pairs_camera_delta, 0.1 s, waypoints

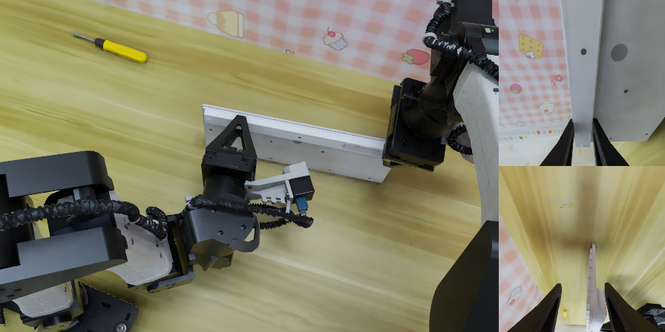R 203 -33 713, -13 28 95, -23 92 -31, 57. L -13 -52 712, 19 -87 44, -3 45 89, 24. Camera 764, 0 -34 -94

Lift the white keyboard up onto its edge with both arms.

R: position x=-20 y=+5 z=-3 rotation rx=-7.1 ry=-7.5 rz=+1.1 grip=-12 | L: position x=+0 y=-1 z=+0 rotation rx=-0.1 ry=-0.3 rz=+0.5 grip=-24
